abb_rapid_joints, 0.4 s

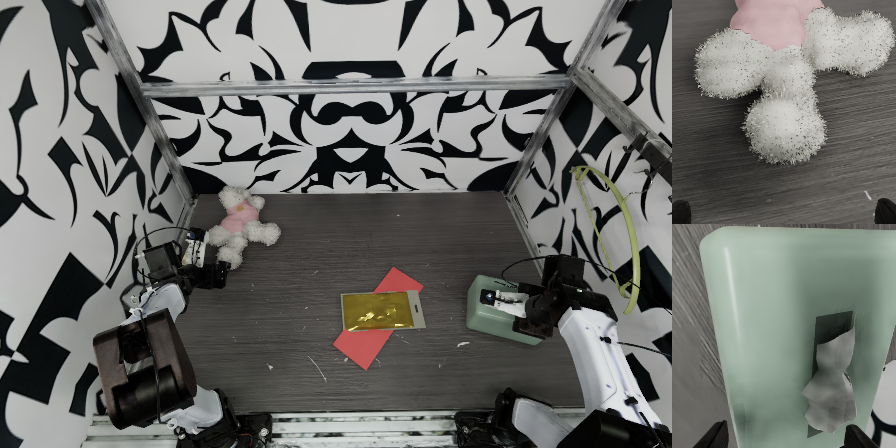R joints -20 61 45 -51 0 -92, 225 -382 129, 38 -12 -92, 88 -27 40, 61. L joints 22 86 45 -4 26 23, 381 393 114, 75 -14 -65, -17 -98 1, 91. Camera -115 60 883, 63 -1 -77, -2 -100 -1
T_ROB_R: MoveAbsJ [-19.6,60.5,44.9,-51.2,-0.4,-92.0], vmax, fine, tool0;
T_ROB_R: g_MoveTo 61.0;
T_ROB_L: MoveAbsJ [22.4,85.9,44.6,-4.0,25.8,22.8], vmax, fine, tool0;
T_ROB_L: g_MoveTo 91.2;

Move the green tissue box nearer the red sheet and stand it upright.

T_ROB_R: MoveAbsJ [-20.0,57.9,53.1,-64.9,-0.9,-92.8], vmax, fine, tool0;
T_ROB_R: g_MoveTo 59.9;
T_ROB_L: g_MoveTo 91.1;
